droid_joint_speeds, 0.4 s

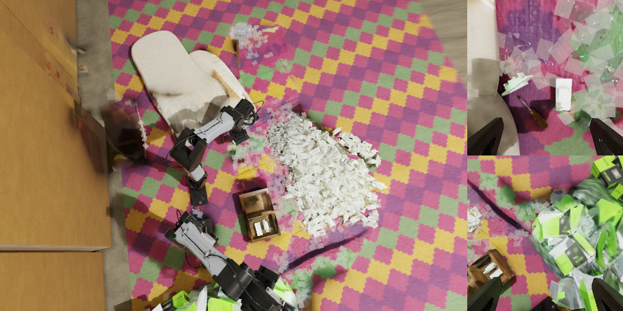R joints -52 76 98 -84 -7 -11, 184 -335 313, 38 -29 -88, -62 -78 -1, 92. L joints 39 88 59 -51 -4 21, 223 326 83, 9 16 -98, 31 -94 -12, 92. Camera 107 -188 1292, 6 32 -95, 98 -20 0

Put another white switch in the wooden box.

[0.00, 0.00, 0.00, 0.00, 0.00, 0.00, 0.00, 0.04, -0.09, -0.10, 0.01, 0.15, 0.03, 0.00]
